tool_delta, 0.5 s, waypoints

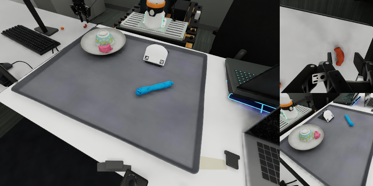R -401 390 905, -2 100 -2, 96 2 -26, 44. Camera 416, 2 83 56, 100 -2 0

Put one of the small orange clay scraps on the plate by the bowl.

R491498503497496488499
